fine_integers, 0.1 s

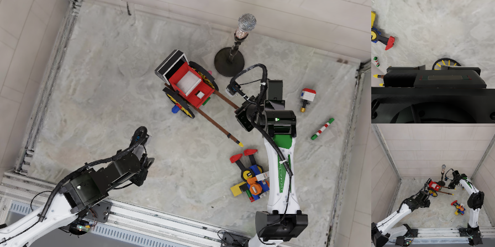R 447 -146 175, 21 34 -92, -84 54 1, 30. L 222 99 216, 42 -40 -81, 27 91 -31, 23. Camera 236 -15 1139, 13 3 -99, 24 -97 0
44747,-14591,17473,-13257,24375,2865,3023,22220,9909,21577,2581,25942,-5161,2338

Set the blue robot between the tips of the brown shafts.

44705,-13817,19341,-13572,23482,3349,2974,22231,9926,21564,2574,25951,-5145,2305
